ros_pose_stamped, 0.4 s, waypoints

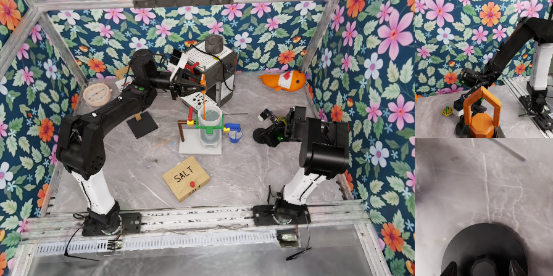R 339 -301 30, 50 44 -74, 65 -76 -1, 43. L 334 -41 348, -23 -97 0, -97 23 0, 16. Camera -188 -35 875, 53 -2 -85, -5 -100 -1
right_pose: {position: {x: 0.3389, y: -0.3009, z: 0.0305}, orientation: {x: -0.876, y: -0.324, z: -0.334, w: 0.128}}
right_gripper: {position: 0.0434}
left_pose: {position: {x: 0.3343, y: -0.0410, z: 0.3482}, orientation: {x: 0.436, y: -0.557, z: 0.438, w: 0.555}}
left_gripper: {position: 0.0165}

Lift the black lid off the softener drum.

right_pose: {position: {x: 0.3384, y: -0.3065, z: 0.0510}, orientation: {x: -0.870, y: -0.332, z: -0.343, w: 0.123}}
right_gripper: {position: 0.0445}
left_pose: {position: {x: 0.3343, y: -0.0419, z: 0.3481}, orientation: {x: 0.437, y: -0.556, z: 0.439, w: 0.554}}
left_gripper: {position: 0.0000}
